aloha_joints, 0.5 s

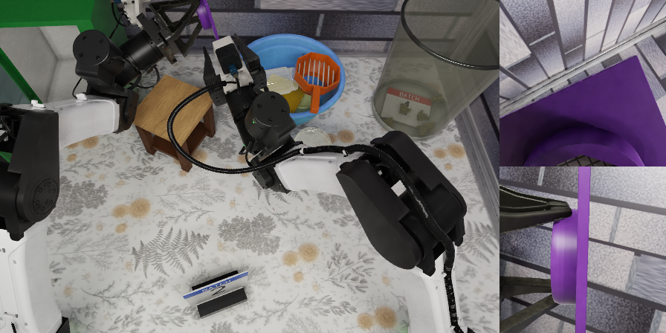R joints 39 126 75 69 16 -18, 496 39 259, 88 36 29, 31 -93 22, 55. L joints -11 126 82 71 44 -86, 540 85 296, 51 -81 31, -49 2 87, 67. Camera -3 -2 709, 49 -2 -87, 0 -100 2
[-0.189, 2.200, 1.437, 1.232, 0.772, -1.498, 0.71, 0.674, 2.201, 1.309, 1.207, 0.279, -0.311, 0.58]

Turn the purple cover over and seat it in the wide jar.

[-0.189, 2.200, 1.437, 1.232, 0.772, -1.498, 0.43, 0.671, 2.227, 1.375, 1.170, 0.270, -0.300, 0.58]
